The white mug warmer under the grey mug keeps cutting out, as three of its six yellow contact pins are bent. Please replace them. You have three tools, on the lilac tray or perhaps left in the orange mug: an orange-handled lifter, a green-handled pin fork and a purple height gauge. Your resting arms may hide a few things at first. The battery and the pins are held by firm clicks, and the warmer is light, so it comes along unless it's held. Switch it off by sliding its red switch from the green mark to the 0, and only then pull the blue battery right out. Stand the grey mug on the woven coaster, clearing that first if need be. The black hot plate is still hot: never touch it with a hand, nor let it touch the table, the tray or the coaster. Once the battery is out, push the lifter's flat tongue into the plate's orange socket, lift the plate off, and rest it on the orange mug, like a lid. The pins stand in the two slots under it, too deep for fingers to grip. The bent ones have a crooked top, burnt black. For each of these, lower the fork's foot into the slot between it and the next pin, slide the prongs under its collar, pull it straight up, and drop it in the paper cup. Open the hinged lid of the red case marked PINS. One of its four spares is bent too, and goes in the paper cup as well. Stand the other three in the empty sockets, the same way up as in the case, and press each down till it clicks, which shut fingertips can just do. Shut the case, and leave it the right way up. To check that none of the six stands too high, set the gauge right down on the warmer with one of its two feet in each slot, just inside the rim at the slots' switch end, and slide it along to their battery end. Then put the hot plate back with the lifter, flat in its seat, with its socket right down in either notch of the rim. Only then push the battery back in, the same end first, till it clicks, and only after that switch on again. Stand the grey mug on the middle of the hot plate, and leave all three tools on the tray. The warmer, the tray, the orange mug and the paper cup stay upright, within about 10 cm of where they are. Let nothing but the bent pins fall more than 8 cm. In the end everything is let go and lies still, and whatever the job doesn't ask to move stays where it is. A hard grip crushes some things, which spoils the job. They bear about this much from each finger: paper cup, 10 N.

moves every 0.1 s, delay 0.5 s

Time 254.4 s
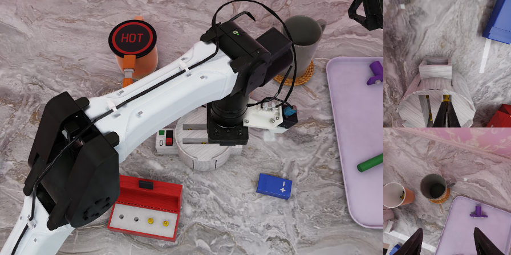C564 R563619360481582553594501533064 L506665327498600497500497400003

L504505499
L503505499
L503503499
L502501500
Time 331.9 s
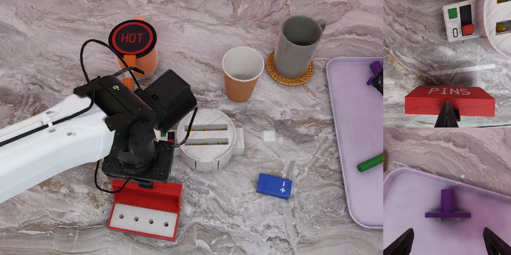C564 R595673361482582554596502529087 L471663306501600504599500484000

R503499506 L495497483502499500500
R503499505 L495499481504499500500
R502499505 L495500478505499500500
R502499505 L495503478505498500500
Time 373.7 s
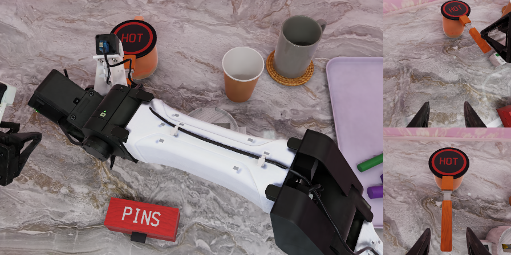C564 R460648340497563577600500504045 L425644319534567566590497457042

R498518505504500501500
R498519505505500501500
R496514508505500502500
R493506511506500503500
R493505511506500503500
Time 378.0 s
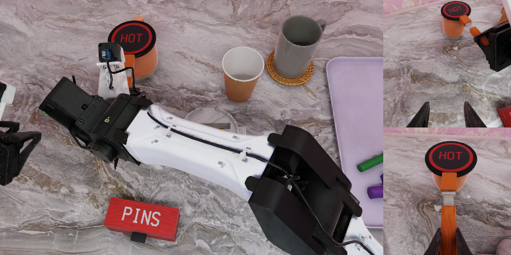C564 R460657344497561579600498505018 L424643319534566566590497457042

R499464505508502504490
R499466505508502504490
R499466505508502504490
R499466505508503504490
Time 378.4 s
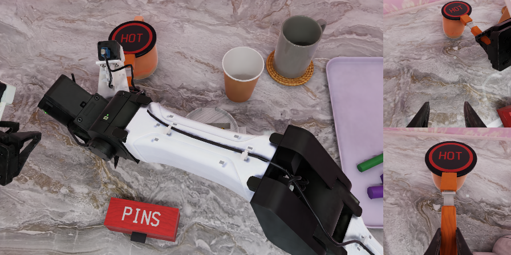C564 R460656344498562578600497505017 L424643319534566567590497457042

R499467504508502504490
R499471503506502504490
R500480501504501503490
R499488501502500503490
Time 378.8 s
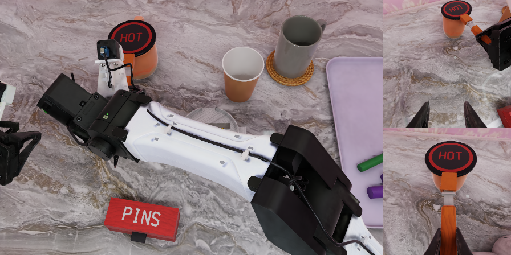C564 R460656344498562578600496505017 L424643319534566567590497457042

R499496500
hold
R499504500
R500505499
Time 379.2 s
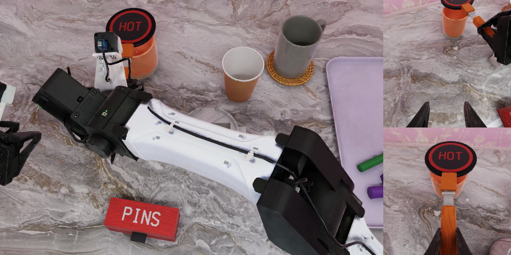C564 R460650345499557582600498503017 L424643319534566567590497457042

R500505499
R500505499
R500505499
R500504499
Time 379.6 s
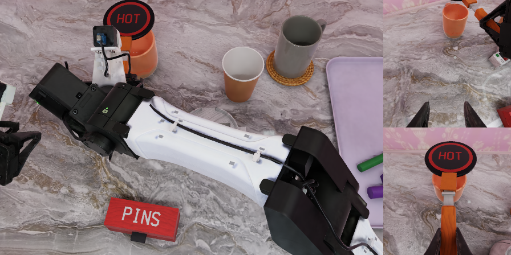C564 R460646346498556583600500503017 L424643319534566567590497457042

R500503499
R500503499
R500503499
hold
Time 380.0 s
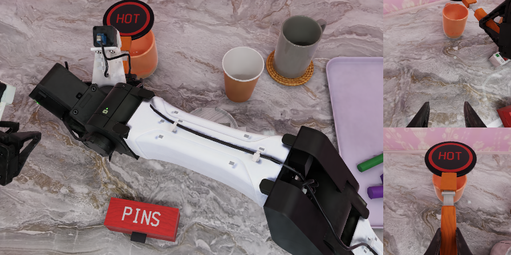C564 R459646346497556583600500503017 L424643319534566567590497457042

hold
hold
hold
hold
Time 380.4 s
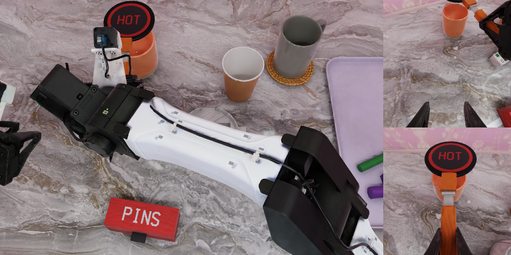C564 R460647345498556583600499503017 L424643319534566567590497457042

hold
hold
R506498494
R512498487
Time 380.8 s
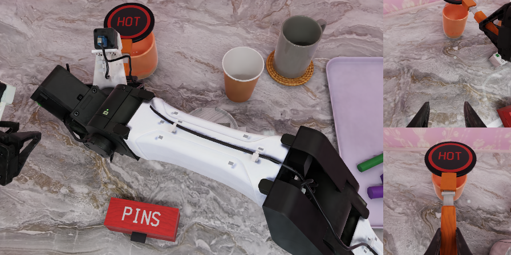C564 R460648345497556583600499503017 L424643319534566567590497457042

R516497480
R515493478
R514492479502501503490
R515494480502502503490
R517497481502503502490
R518499480502503501490
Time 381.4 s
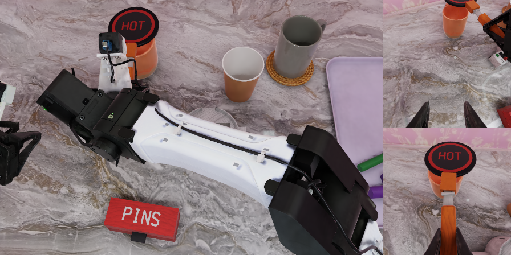C564 R463649343498558582600498504017 L424643319534566567590497457042

R520501479502503501490
R521502478503503500490
R523503479503503500490 L508504502500506500500
R523504479504503500490 L516507503500511500500
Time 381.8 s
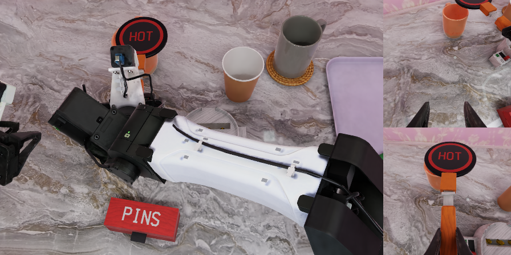C564 R468647335496558581600499506017 L424643319534566567590497457042

R524506479503503500490 L528511506500518500506
R524506479503503500490 L536514507501523500506
R524507479503503500490 L539514507501526500506
R524507478503503499490 L539513507502526499500
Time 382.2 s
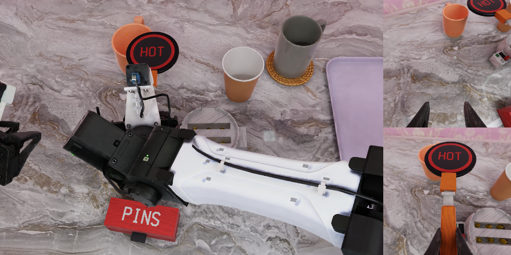C564 R474648327495559580600499507017 L424643319534566567590497456042

R525508478503503499490 L540510508503527499500
R525508478503503498490 L541508509505528499500
R526509479504503498490 L541506510505528498500
R526509479504504498490 L540506509505528498500
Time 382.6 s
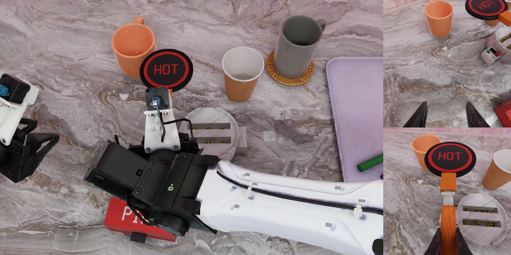C564 R481650318494560580600499508017 L432648321544568558582496443048

R527510479504504497490 L540507509504528498507
R528510479503504497490 L541508508504528498507
R529511480503503496490 L541509506503528497505
R530512481503503495490 L538509504503527497500
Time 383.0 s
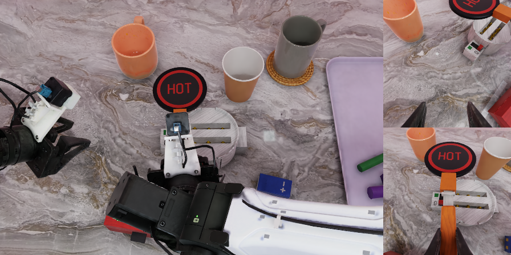C564 R488652309492560580600500510017 L444654323557570543564495423050

R524510488504504495490 L528505501502520497500
R519512495504504494490 L524504498501518497500
R515513500504504494490 L521504495499516497500
R514514502504504494490 L521506495498516497500
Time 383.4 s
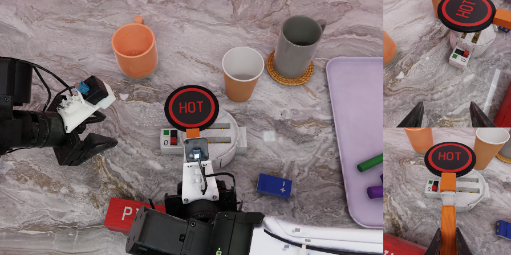C564 R494655301490560579599501511017 L455659327566570527542496409057

R511512502504503495490 L519507492497514498500
R509510502505503495490 L514505491496511498500
R508511502505503494490 L512504490496509498500
R508513503504503494490 L510503491495508497500
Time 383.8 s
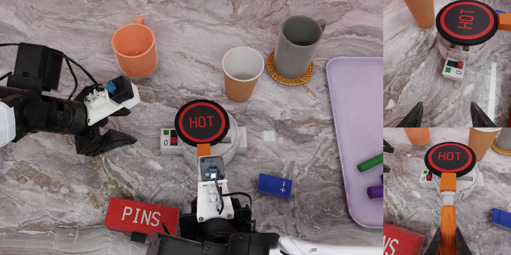C564 R498658296490561579599502511017 L464661331570569516523500403058

R509515504504503493490 L511505491495509497500
R510518504504503492490 L511505491495509498500
R510518504504503492490 L512505490495509498500
R509515504504503493490 L509503489495507498500
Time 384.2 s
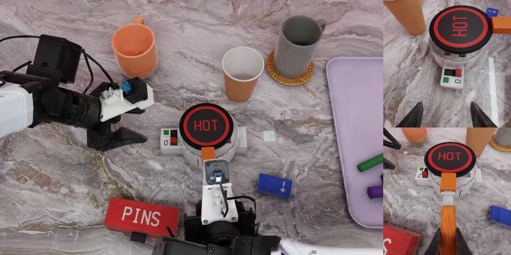C564 R499660295490561579599503510017 L469663332571569509511501401058

R509512504504503493490 L506502489495505497500
R509510504504503493490 L504502489494503497500
R510510504504503492490 L503502489494503497500
R511510504504503492490 L503502489494503498500
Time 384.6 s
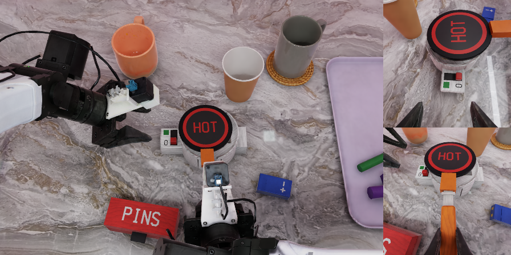C564 R499661295490560579599504510017 L471664333572570505505501400058

R511510504504503492490 L503502490494502498500
R510508503503502493490 L502501492495502498500
R508504502503501495490 L502500494497501498500
R505500501502501496490 L502499496
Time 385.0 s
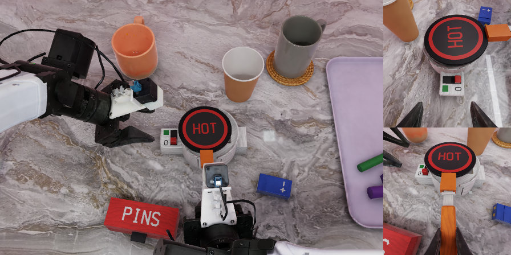C564 R499662295489560579599504510017 L472664333572569503502502400058

R504500501 L501499498
hold
hold
R498499499
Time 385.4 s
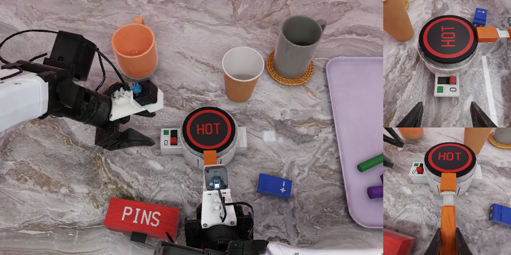C564 R500665296493559581600500509017 L473665331573568499501497400058

R498499499
R497499500
R497499500
R497499500
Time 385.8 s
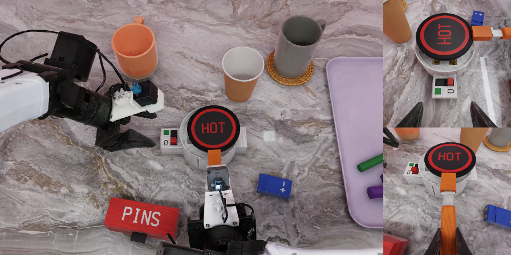C564 R502665296496558582600496508017 L473664330574568498500496400058

R497498500
R498498500
hold
hold
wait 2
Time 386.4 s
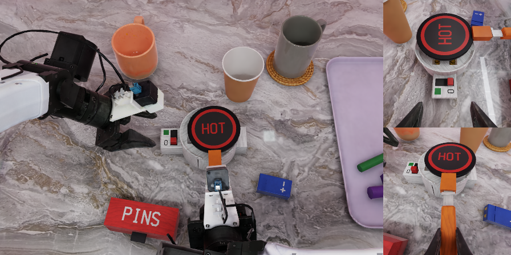C564 R502665296496558582600496508017 L473664330574568498500496400058

hold
R498502500500500502490
R496504499501500503490
R494506499501501504490
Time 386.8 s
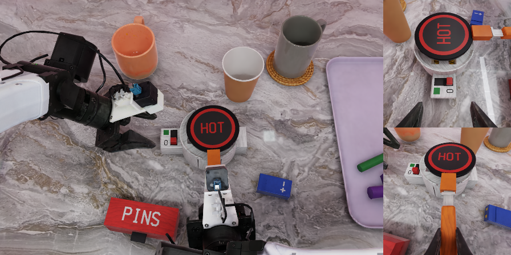C564 R502665296496558582600496508017 L473665330574568497500496400058

R493507499502501505490
R496506500502501504490
R497503501502501503490
R500501501
R501502501
R502502501
R502502501
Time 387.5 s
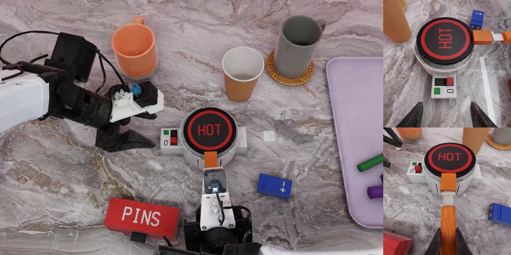C564 R500666296495557582600499508017 L473665330574568497500496400058

R502502501
R502503500
R503503500
R502502500
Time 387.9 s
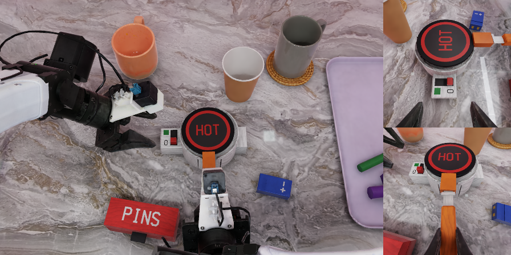C564 R499666296494557582600501507017 L473664330574568498500497400058

hold
hold
hold
R500503500
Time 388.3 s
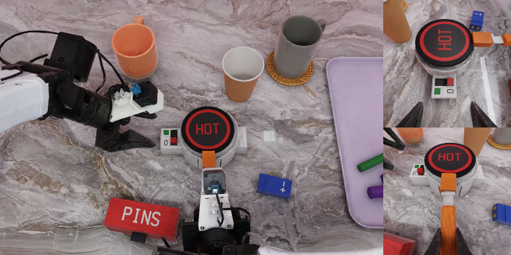C564 R499666296494556583600501507017 L473664330574568498500497400058

R500506500
R501507500
R501507500
R500506500498500500490
R499505500495500499490
R499505500492500498490
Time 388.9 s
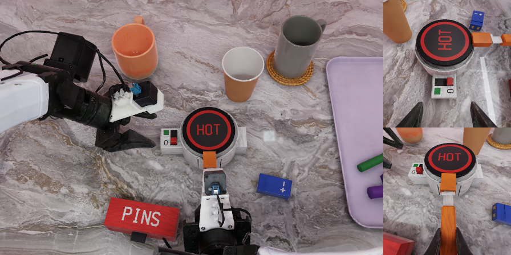C564 R499667296494556583600501507017 L473664330574568498500497400058

R498505498492500498490
R497504499492500499490
R497505498493499499490
R497505497493499500490
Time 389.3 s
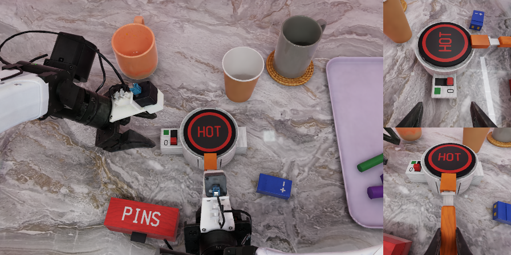C564 R500669296494556583600500507017 L473664330574568498500497400058

R497505497494499500490
R497505497494499500490
R497504497494499500490
R498504497495499500490
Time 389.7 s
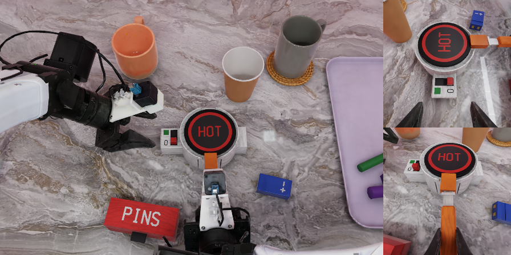C564 R500669296496557582600499506017 L473664330574568498500497400058

R498504497496499500490
R499505497497499500490
R499505497497499500490
R499504497
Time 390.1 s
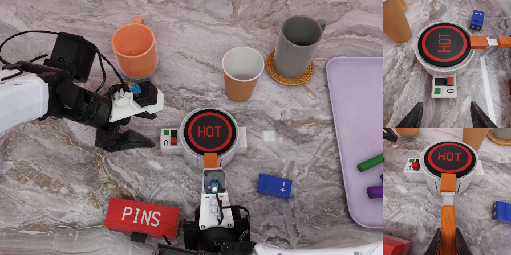C564 R500669296496559581600499506017 L473664330574568498500497400058

R499504497
R499504497
R500503497
R500503497
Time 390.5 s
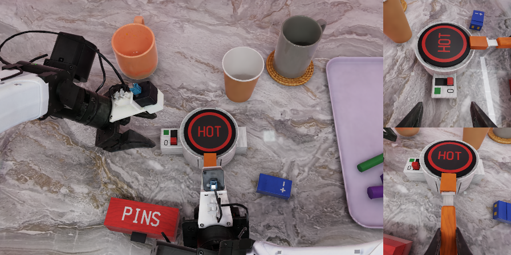C564 R500669296496560580600499506017 L473664330574568498500497400058

R500503498
R500503498
R500503498
R500503498
R500503498
R500503498
R500503498
R500503498
R500501497 L505506501
R500499496 L510510502
R500499491 L514515502
R500498486 L516520503498501500500
R501498480 L513525504
R502499478 L511527504497500501500
R504499479 L508524504
R504498481 L505521503
R505497489502501498490 L502519502
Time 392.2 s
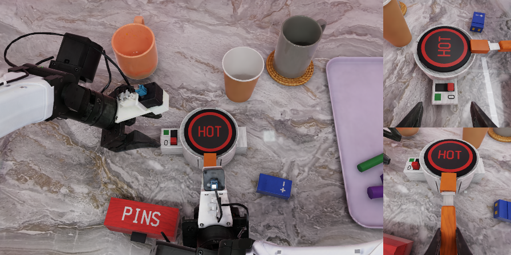C564 R499669296496560580600501505017 L476665330574567498499499400058

R505490501507503499490 L501519501
R503485509510503500490 L501519500
R501484511511503501490 L501519499
R500483511512503501490 L500520499
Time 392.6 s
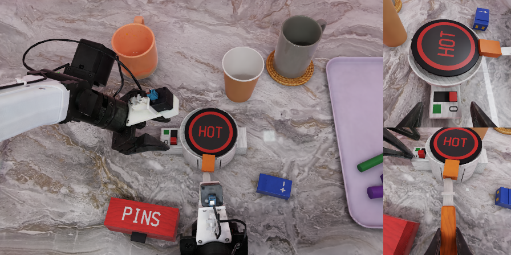C564 R498670288493564576600501508017 L479670331574567497498497400058

R500483512512502501490 L500519499
R500483512512502500490 L501520499
R501485512512502500490 L500517498
R501486511511502500490 L500514498
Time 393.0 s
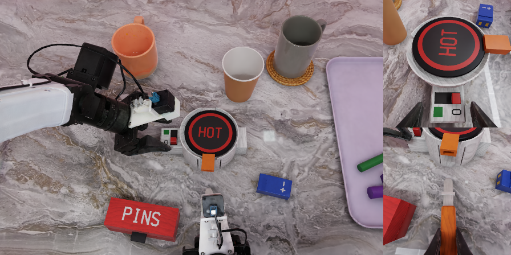C564 R500673283494569572600500508017 L480673331574567498499498400058

R502489509509501500490 L500512498
R502491507507501500490 L501511499
R501494505505500500490 L500511498
R501496503503500500490 L500509498
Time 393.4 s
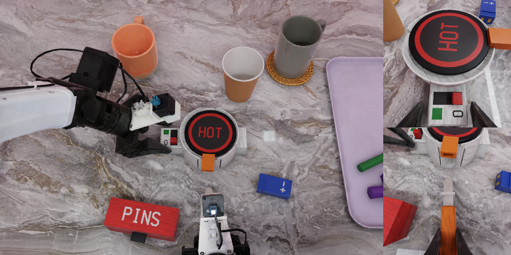C564 R499672284494568573600500507017 L480676331574567498499498400058

R501498501 L500505499
L500502500
hold
hold
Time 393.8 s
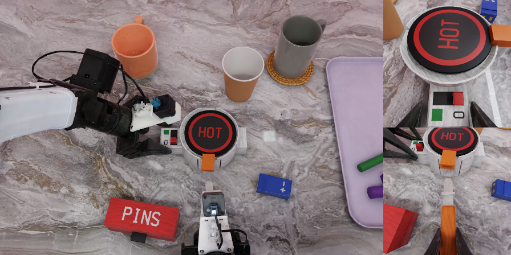C564 R499669286495563578600500506017 L480677331574567498499498400058

hold
hold
R504494501497501500490 L500500500500500500460
R508488502495503500490 L500500500500500500460
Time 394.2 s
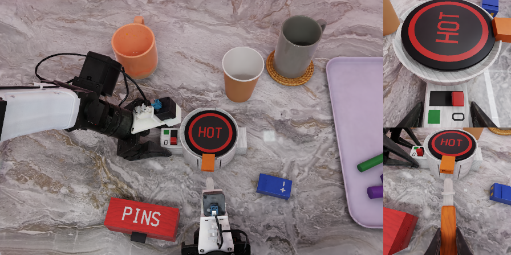C564 R499669287495561579600500506017 L480679331573568497499496400058

R511483505492504500490 L500500500500500500460
R512481507490505500490 L500500500500500500460
R509486511489504500490 L500500500500500500460
R507492513489502499490
R505498514489500498490
R501500514489499499490
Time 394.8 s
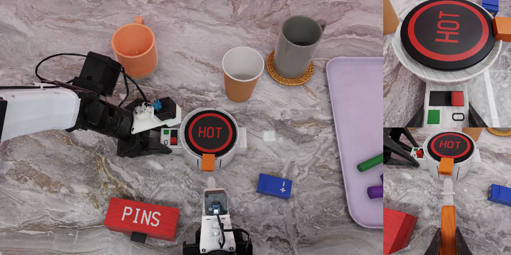C564 R500667287496562579600500505017 L480679331573568497499496400044

R497500508491498500490
R494499508492497501490
R492498508493497502490
R493497510494498503490
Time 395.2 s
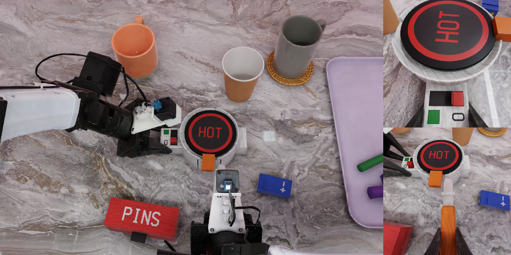C564 R504662291500567575600501500017 L480679331573568497499496400044

R491496507495498504490
R490496506495498505490
R490496506495498505490
R491496509495499505490
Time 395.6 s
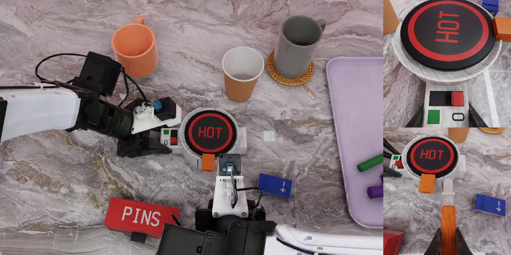C564 R506663295503571570600496499017 L480679331573568497499496400044

R491495509495499505490
R490495507496499505490
R490495504497499505490
R489496502497499505490
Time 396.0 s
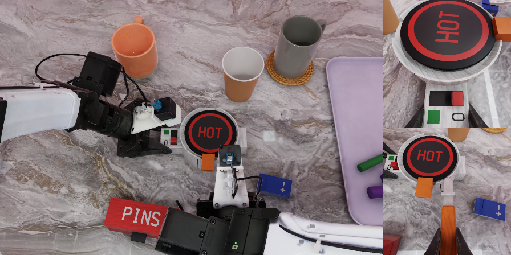C564 R507663298503574568600495500017 L480679331573568497499496400044

R490496501497499505490
R490496501497499505490
R491496502498499505490
R492496502498499504490
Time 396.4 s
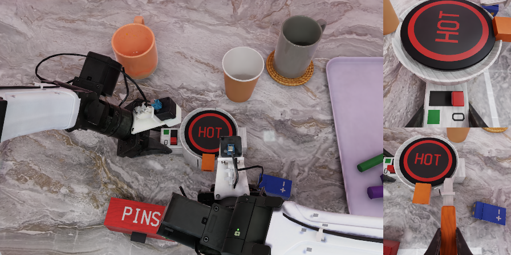C564 R507663300503575566600495500017 L480679331573568497499496400044

R494497501
R497498500
hold
hold
